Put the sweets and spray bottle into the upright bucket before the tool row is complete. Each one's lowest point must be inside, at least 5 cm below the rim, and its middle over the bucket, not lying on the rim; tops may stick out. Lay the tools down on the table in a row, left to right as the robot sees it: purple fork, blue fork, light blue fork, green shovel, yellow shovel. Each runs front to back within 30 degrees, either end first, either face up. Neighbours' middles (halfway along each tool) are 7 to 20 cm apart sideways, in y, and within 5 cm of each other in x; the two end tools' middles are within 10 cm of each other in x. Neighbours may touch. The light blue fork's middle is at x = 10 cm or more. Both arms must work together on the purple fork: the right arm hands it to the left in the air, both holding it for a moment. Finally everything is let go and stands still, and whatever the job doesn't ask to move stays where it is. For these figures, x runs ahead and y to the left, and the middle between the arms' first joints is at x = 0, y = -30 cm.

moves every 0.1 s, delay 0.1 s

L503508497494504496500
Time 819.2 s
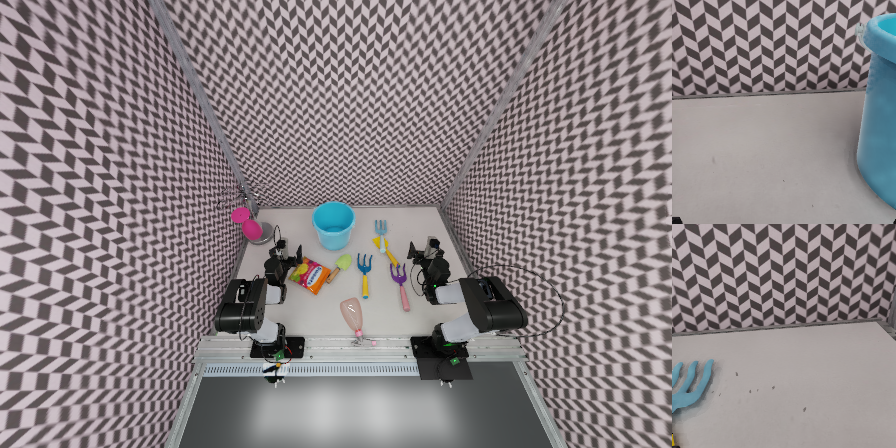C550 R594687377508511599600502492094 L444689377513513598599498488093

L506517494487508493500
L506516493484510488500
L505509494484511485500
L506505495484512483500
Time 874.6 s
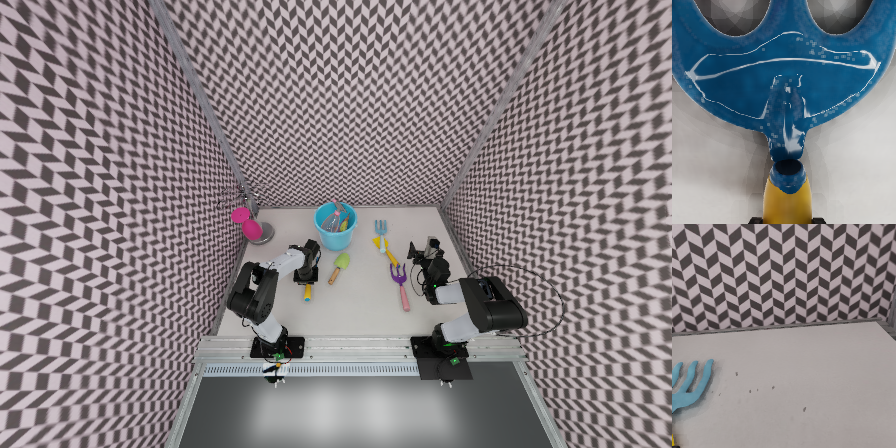C550 R594687377508511599600502492094 L464718342500600499600500501022

L501499501
L501499501500502499529
L501499501500502499529
L500498501500502499524
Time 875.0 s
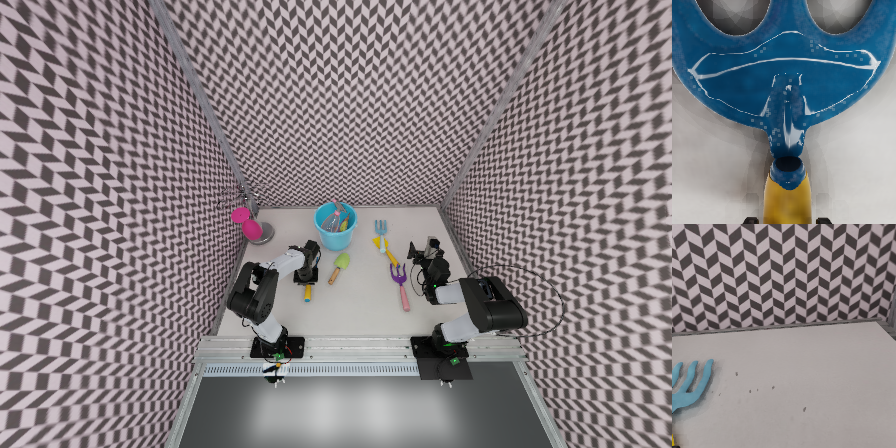C550 R594687377508511599600502492094 L464719342500600499600500501038

L500498501
hold
hold
L501499501
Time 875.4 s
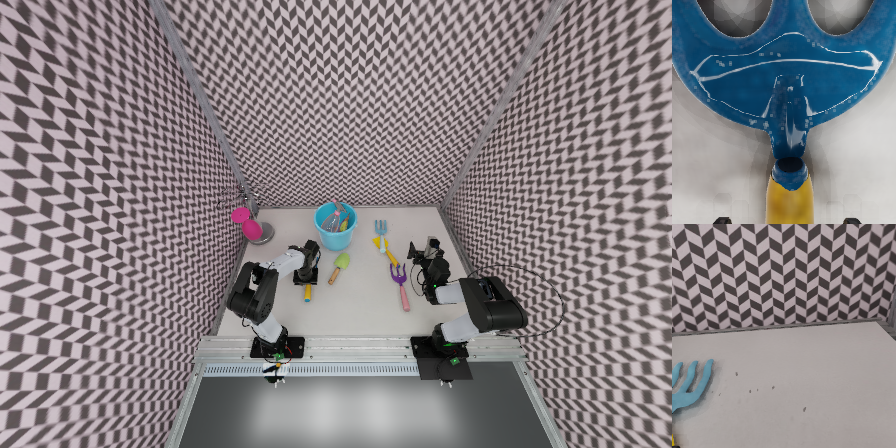C550 R594687377508511599600502492094 L464719342500600499600500500050

hold
hold
hold
hold
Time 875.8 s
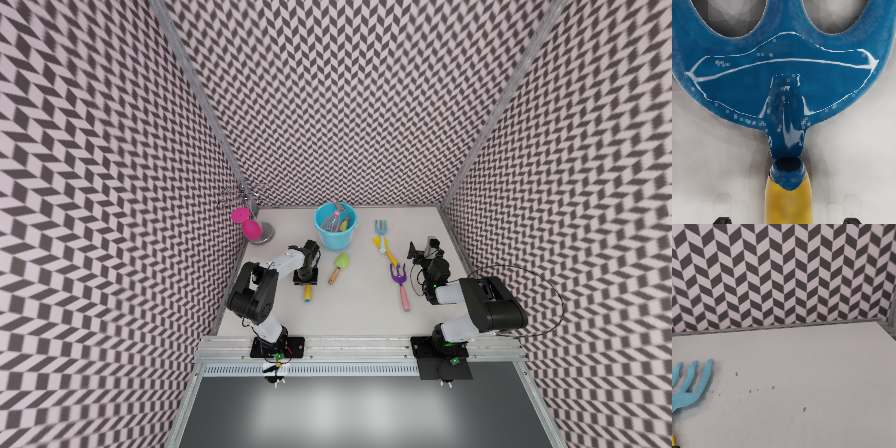C550 R594687377508511599600502492094 L464718342500600499600500499050

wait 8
R496508502492500500500 L498490495498500501500
R492515505484501501500 L497480490496500502500
R486512511479500501500 L499467492497501502500
R480507515477500502500 L502459493498502501500
R479512514473500503500 L513458497500507500500
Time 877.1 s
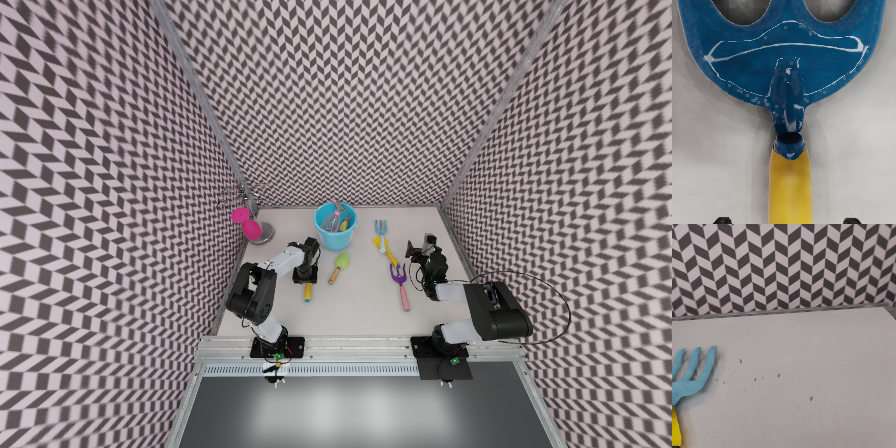C550 R591687380507521597600501492094 L464713342499600496600501499050

R480520510469501503500 L523462498500512500500
R488524502473502502500 L520476495499511501500
R489525499474502501500 L524485495499513501500
R488526499474501501500 L528492495498516502500
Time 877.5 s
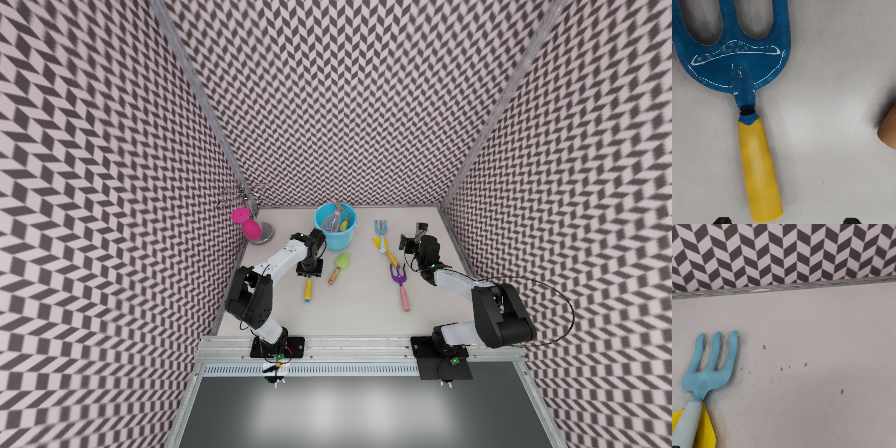C550 R585687386505541591600503494094 L471701344501600500599499490050

R488520502477501501500 L530494498498516502500
R486516504477501502500 L535494501499518501500
R484516504475501502500 L536495501499519501500
R485515502477500502500 L532496500499517501500
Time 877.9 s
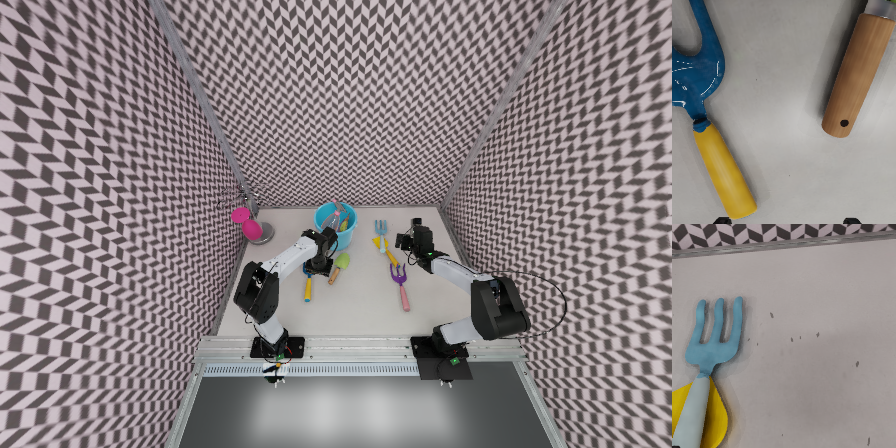C550 R581690389504558582600504493094 L481698345500600499596499474050

R482516502475500502472 L532496501500517501500
R480518500472499502472 L531495502500516501500
R476517504469499503470 L522497501500512501500
R475517502468499503483 L511500499500508501500
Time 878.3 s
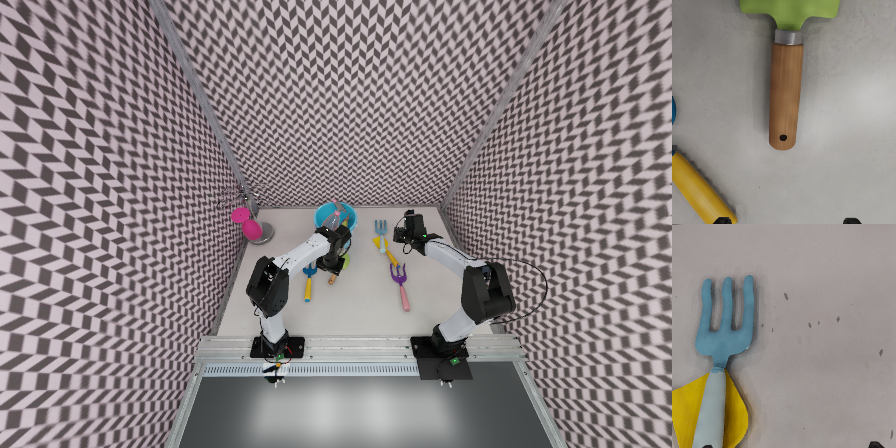C550 R575690395503573569600504492063 L493696346501600500591499458050

R476518499467499503491 L501502497499504502500
R477519496467499503500 L499503497499502502500
R484518489473500502500 L499503498
R485518485473500501500 L500502499
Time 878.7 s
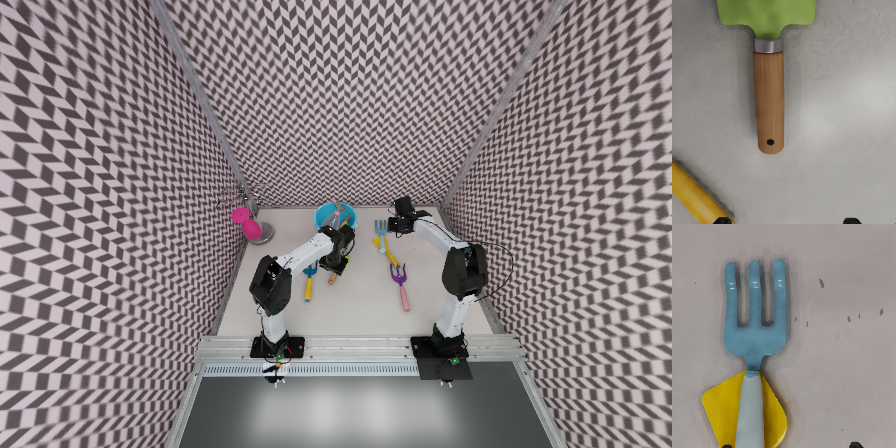C550 R567691403499586550599506492050 L494696346501600499589499455050

R486517482473499501500 L500502499
R485513489475499501500 L501502499
R488514487478499501500 L501502499
R492514484481500500500
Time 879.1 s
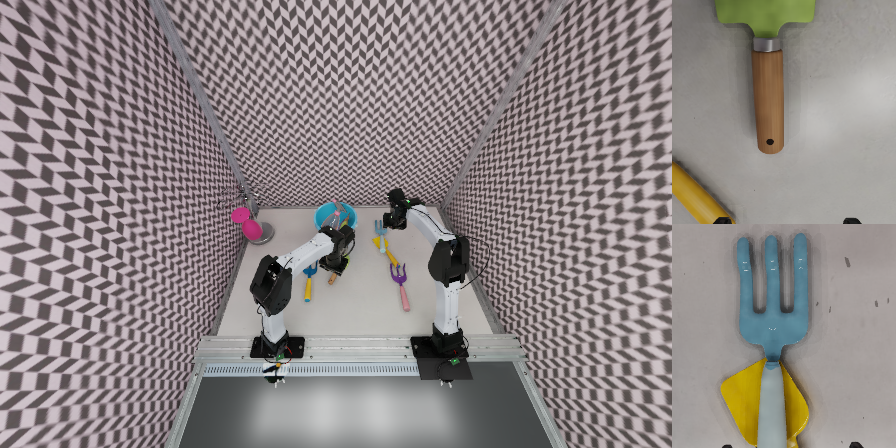C550 R563692405497594535599507491050 L494696346500600499589499454050

R494512484484500500500
R493510487487500500500
R493509490488499500500
R492509492489499500500
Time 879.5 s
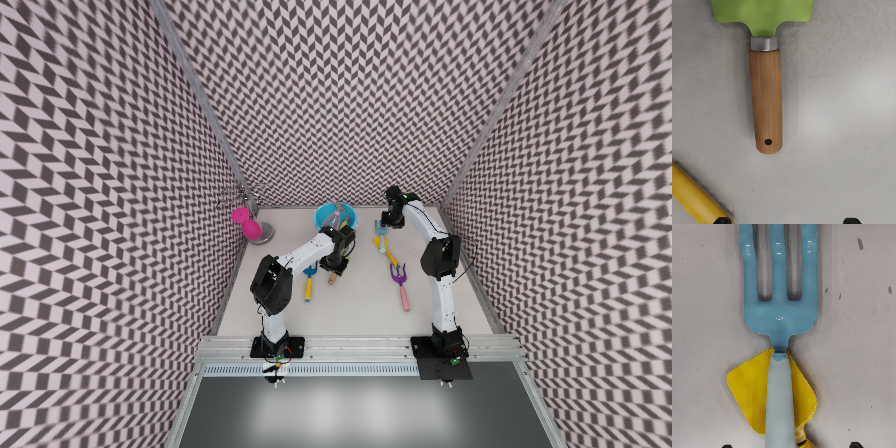C550 R561693406496596526599507490050 L494696345500600498589499454050

R494510490490499500500
R496511487491499500500
R498511485491500500500
R498509488493500500500
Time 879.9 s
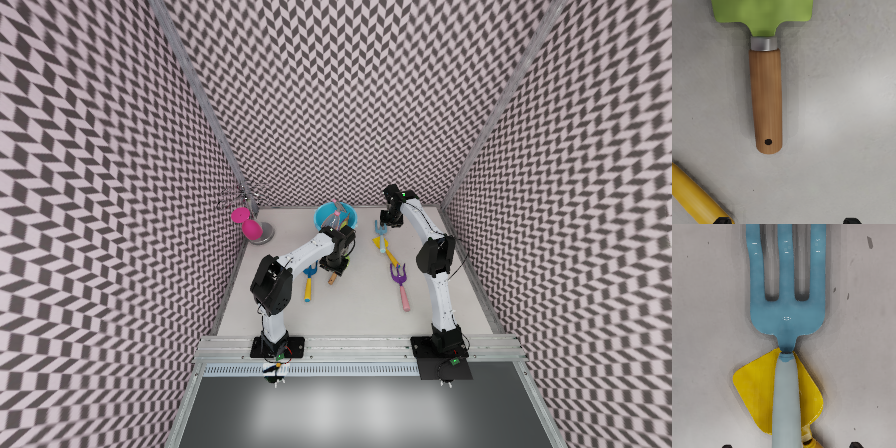C550 R560694406495597523599507491050 L494696345500600498589499454050

R497508489494500500500
R497508491494500499500
R498508492495500499500
R498506494496500500500
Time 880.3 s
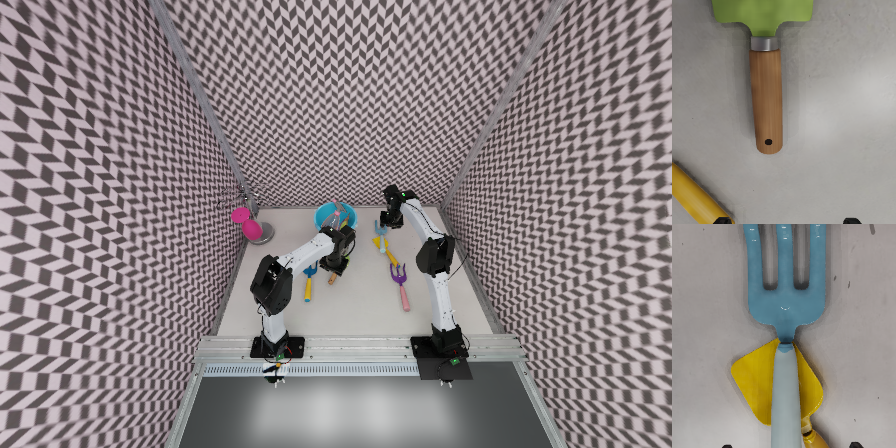C550 R560694405495598520599507490050 L494696345500600499589499454050

R499504496
R500502498
hold
hold
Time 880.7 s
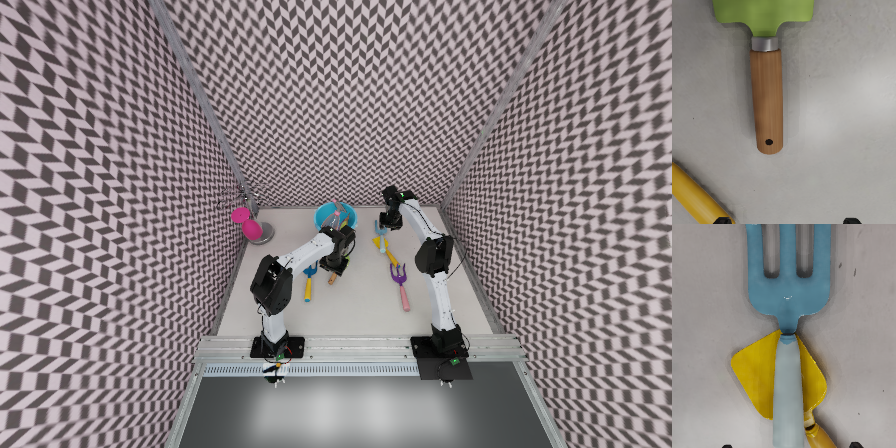C550 R559695403495598517599507490050 L494696346500600499589499454050

hold
L503512508502500499500
L506524517504500497500
L506526517504500497500
L503535518502500498500
L501537519
L499538518
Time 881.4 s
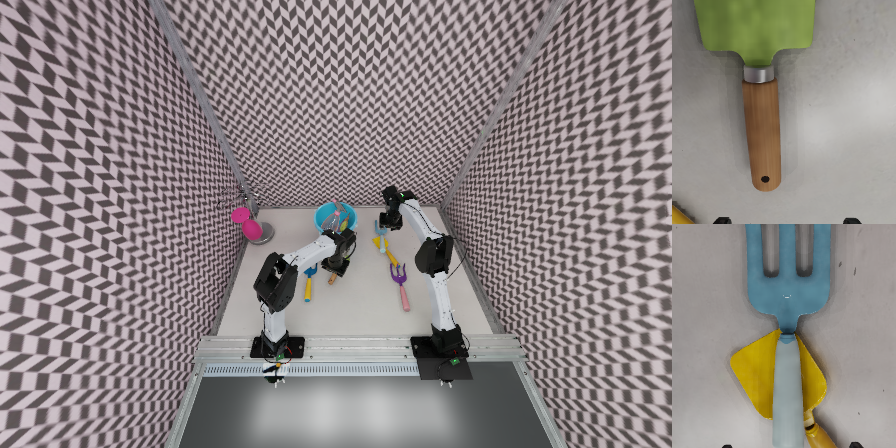C550 R559696403495598517599507490050 L496704349501600500588499453050

L498536513501499499500
L499530510501499499500
L499524508501499499500
L498521506
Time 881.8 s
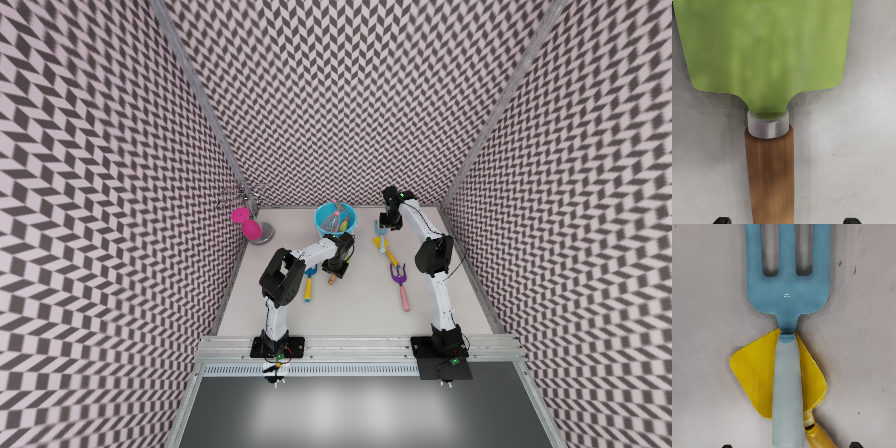C550 R559696403495598517599507490050 L495715351501600500588499453050

L497519504500499500500
L497516502
L497513502
L496512500499500501500
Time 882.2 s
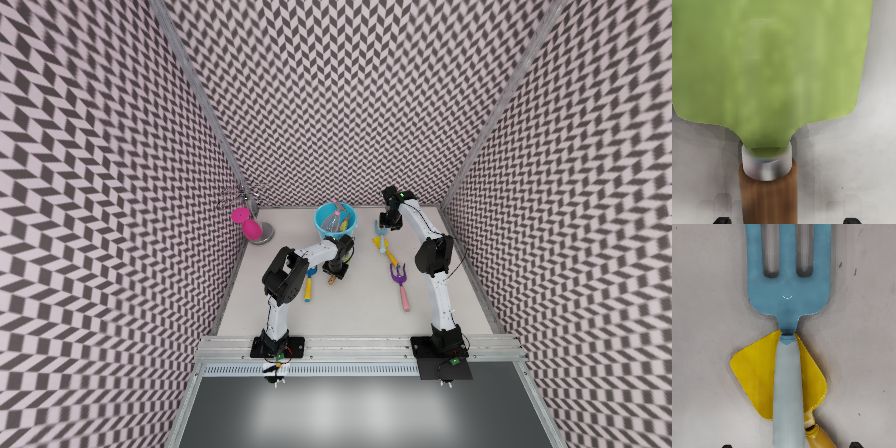C550 R559696403495598517599507490050 L496719352501600500589499454050

L495513500
L495514499
L494512498
L494509499498499501460
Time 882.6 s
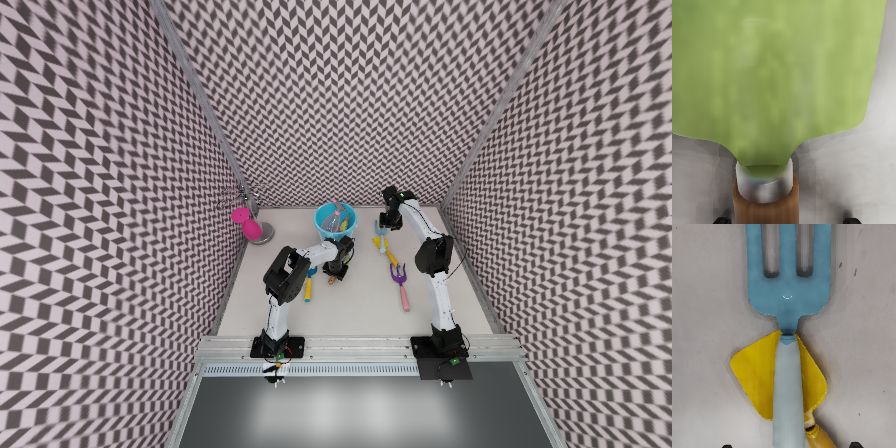C550 R559696403495598517599507490050 L496721352501600500588499453050

L494509498498499501460
L494509497498499501469
L493509497498499501479
L493509497497499502479
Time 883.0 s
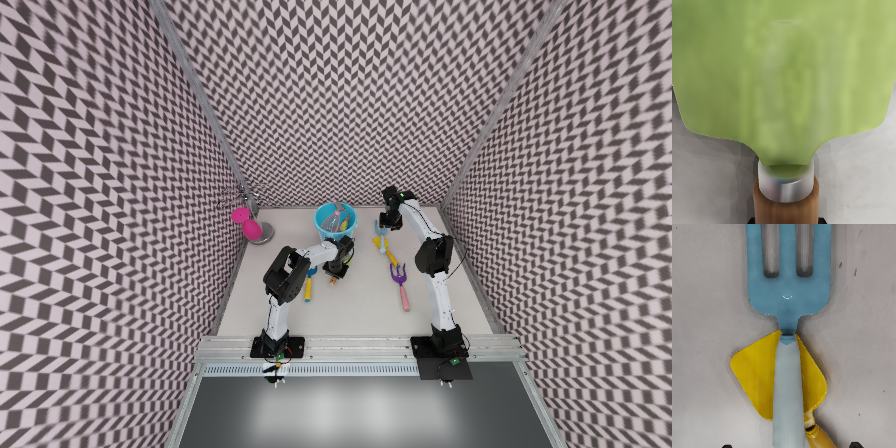C550 R559696403495598517599507490050 L496721352501600501588499453022

L493509497497499502479
L493509497497499502490
L494509497
L494509497
L494509497
L491499493496499503490
L488488489494499504490
L492473487495496504490
L496459486495493504490
L511450486499486501490
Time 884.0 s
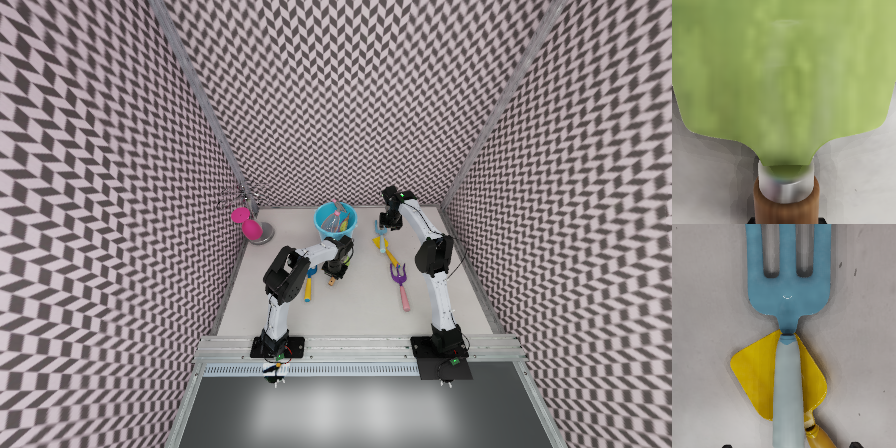C550 R559696403495598517599507490050 L494720350498600497589500454022

L525445488503480498490
L536459484505475496490
L539474481506471495490
L533494483505471496490
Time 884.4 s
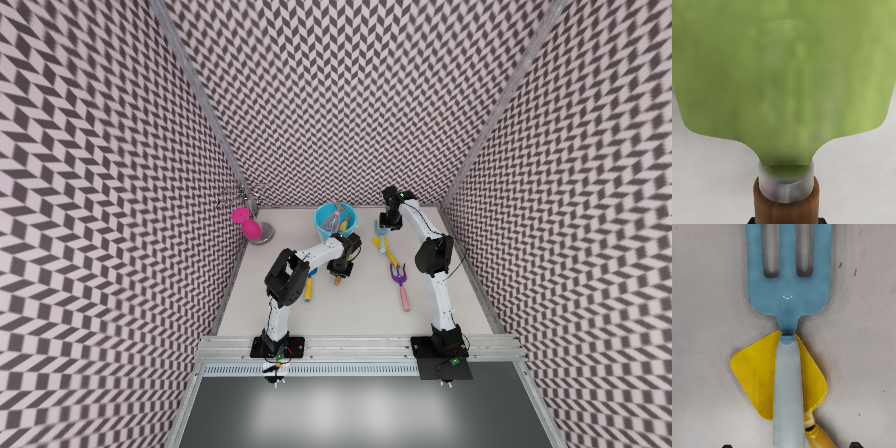C550 R559696403495598517599507490050 L501711346498600497595501468022

L527504489504473495490
L521509495504477495490
L513513497502482497490
L510514498502488498490
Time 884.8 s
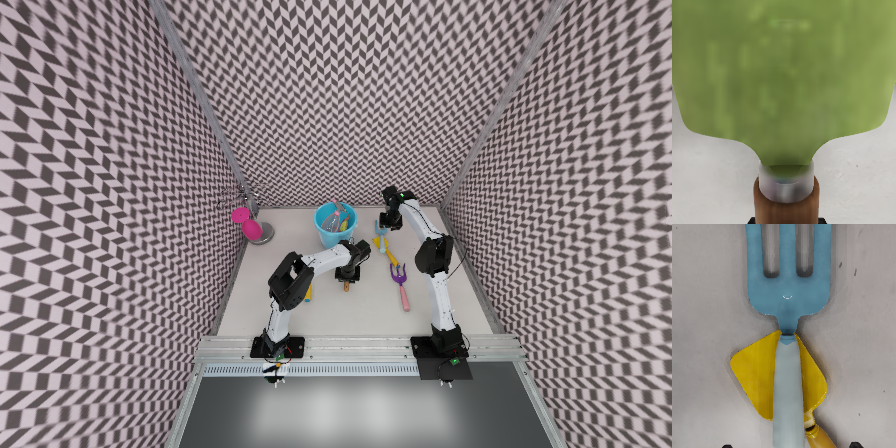C550 R559696403495598517599507490050 L508713342500600500599500489022

L508513498501492498490
L506510498501494499490
L506505500501495498490
L505504499501497499490
